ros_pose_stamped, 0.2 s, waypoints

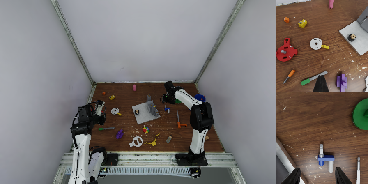R 429 -192 96, 29 -3 -96, -20 -98 -2, 57. L 238 298 228, 68 -21 -70, -28 -96 2, 0. Camera -130 49 910, 64 2 -77, 0 -100 -2
right_pose: {position: {x: 0.4294, y: -0.1924, z: 0.0958}, orientation: {x: 0.984, y: -0.100, z: 0.148, w: 0.003}}
right_gripper: {position: 0.0575}
left_pose: {position: {x: 0.2378, y: 0.2981, z: 0.2278}, orientation: {x: 0.912, y: -0.128, z: 0.384, w: 0.064}}
left_gripper: {position: 0.0000}

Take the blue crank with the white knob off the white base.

right_pose: {position: {x: 0.4267, y: -0.1935, z: 0.0745}, orientation: {x: 0.988, y: -0.093, z: 0.126, w: 0.012}}
right_gripper: {position: 0.0578}
left_pose: {position: {x: 0.2364, y: 0.2992, z: 0.2384}, orientation: {x: 0.905, y: -0.122, z: 0.404, w: 0.057}}
